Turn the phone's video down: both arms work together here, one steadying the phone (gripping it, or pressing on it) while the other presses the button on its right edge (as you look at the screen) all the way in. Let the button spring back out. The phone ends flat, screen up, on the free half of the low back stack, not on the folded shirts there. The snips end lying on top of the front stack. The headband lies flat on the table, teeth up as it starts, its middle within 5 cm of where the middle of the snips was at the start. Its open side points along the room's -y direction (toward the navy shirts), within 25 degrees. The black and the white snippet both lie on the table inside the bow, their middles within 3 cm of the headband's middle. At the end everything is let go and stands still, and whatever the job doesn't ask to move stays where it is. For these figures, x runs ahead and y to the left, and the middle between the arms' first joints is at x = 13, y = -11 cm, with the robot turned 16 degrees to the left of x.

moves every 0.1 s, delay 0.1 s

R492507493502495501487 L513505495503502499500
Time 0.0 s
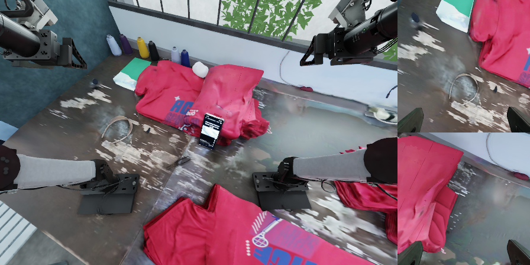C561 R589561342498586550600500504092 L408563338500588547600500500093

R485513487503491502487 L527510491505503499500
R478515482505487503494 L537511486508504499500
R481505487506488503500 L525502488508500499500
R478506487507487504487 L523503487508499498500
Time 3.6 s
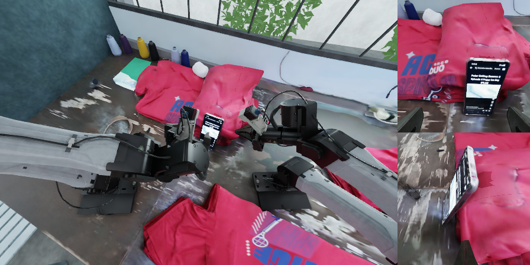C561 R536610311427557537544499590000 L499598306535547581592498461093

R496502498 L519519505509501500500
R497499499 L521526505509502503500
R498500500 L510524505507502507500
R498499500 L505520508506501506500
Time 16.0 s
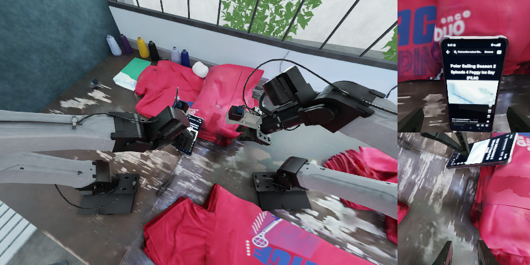C561 R534600303447584512513494599029 L488617315535577553588492454092

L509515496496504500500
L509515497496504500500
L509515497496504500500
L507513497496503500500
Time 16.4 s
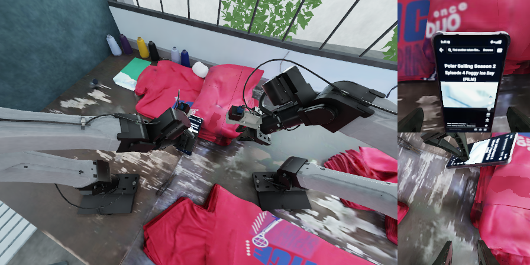C561 R534600303447584512513494599029 L489619315536578551588490453092

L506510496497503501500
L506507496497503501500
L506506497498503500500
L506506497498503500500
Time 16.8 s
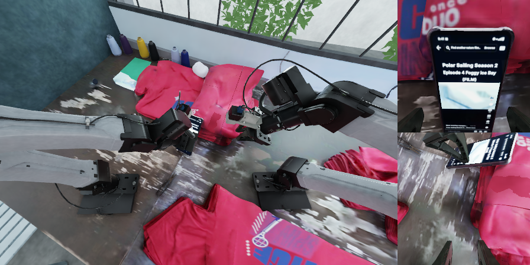C561 R534600303447584512513494599029 L489621315536579550588490453092

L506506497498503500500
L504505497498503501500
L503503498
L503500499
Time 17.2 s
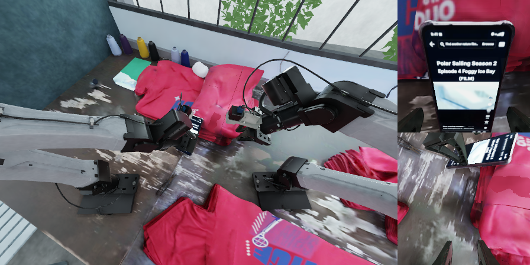C561 R534600303447584512513494599029 L490622314536580548587489452092

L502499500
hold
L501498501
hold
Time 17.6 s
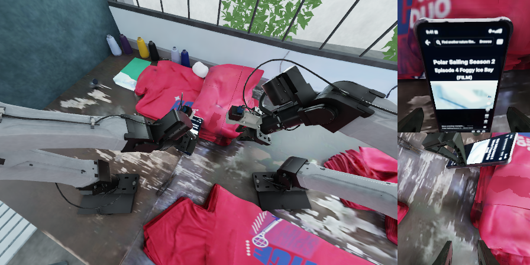C561 R534600303447584512513494599029 L491623314537580547586489451092

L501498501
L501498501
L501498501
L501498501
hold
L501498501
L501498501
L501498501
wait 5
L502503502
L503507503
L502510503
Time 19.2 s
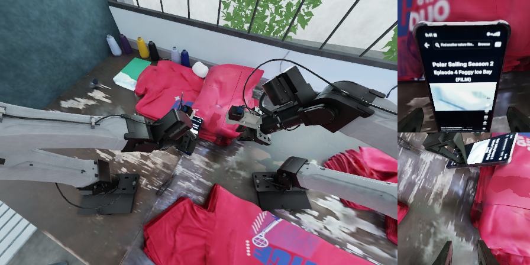C561 R534600303447584512513494599029 L491623314538579548586489451092

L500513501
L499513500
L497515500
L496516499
